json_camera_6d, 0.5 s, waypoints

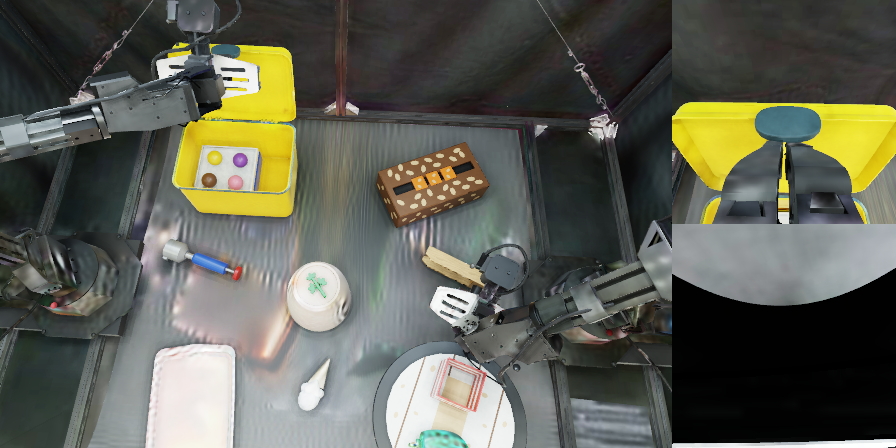R 258 146 852, 23 -14 96, -89 -43 16, 20. L -188 -270 766, 4 -54 84, 100 4 -2, 0. Camera 871, 0 -37 -93
{"right": {"position": [0.258, 0.146, 0.852], "rotation": [-0.392, 0.893, 0.220, -0.890, -0.428, 0.156], "gripper": 0.020}, "left": {"position": [-0.188, -0.270, 0.766], "rotation": [0.021, -0.841, -0.541, 0.999, 0.040, -0.024], "gripper": 0.000}}

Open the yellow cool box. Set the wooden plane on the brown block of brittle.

{"right": {"position": [0.263, 0.141, 0.847], "rotation": [-0.389, 0.897, 0.208, -0.889, -0.425, 0.170], "gripper": 0.005}, "left": {"position": [-0.183, -0.259, 0.764], "rotation": [0.032, -0.844, -0.535, 0.998, 0.058, -0.031], "gripper": 0.013}}
